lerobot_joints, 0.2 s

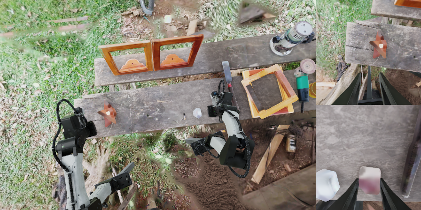R joints -34 75 30 -37 -3 -18, 175 -420 18, 16 -5 -99, -28 -96 0, 46. L joints -8 87 83 -65 -1 -1, 340 264 215, 37 -4 -93, -13 -99 -1, 39. Camera 154 -36 1093, 17 -7 -98, -38 -92 0
{"right_j1.pos": -34.3, "right_j2.pos": 74.5, "right_j3.pos": 30.5, "right_j4.pos": -36.8, "right_j5.pos": -3.0, "right_j6.pos": -18.3, "right_grip.pos": 49, "left_j1.pos": -7.8, "left_j2.pos": 86.7, "left_j3.pos": 83.5, "left_j4.pos": -65.0, "left_j5.pos": -0.7, "left_j6.pos": -0.5, "left_grip.pos": 41}

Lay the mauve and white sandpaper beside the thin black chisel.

{"right_j1.pos": -34.3, "right_j2.pos": 74.5, "right_j3.pos": 30.5, "right_j4.pos": -36.7, "right_j5.pos": -3.1, "right_j6.pos": -18.3, "right_grip.pos": 42, "left_j1.pos": -7.8, "left_j2.pos": 86.7, "left_j3.pos": 83.5, "left_j4.pos": -65.0, "left_j5.pos": -0.7, "left_j6.pos": -0.5, "left_grip.pos": 42}
